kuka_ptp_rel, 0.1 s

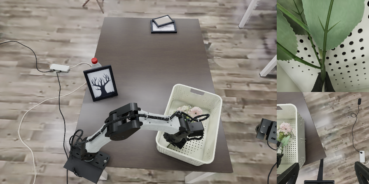R joints -13 76 98 -83 -6 -11, 275 -353 325, 49 0 -87, 0 -100 0, 94. L joints -60 127 95 -57 -5 -42, 223 -52 28, 9 1 -100, -31 -95 -4, 5. Camera -108 -9 929, 50 22 -84, 39 -92 -1

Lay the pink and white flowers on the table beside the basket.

L: PTP_REL {A1 0.20, A2 -0.94, A3 4.98, A4 -5.10, A5 0.22, A6 -0.50}
L: GRIP(0.1)
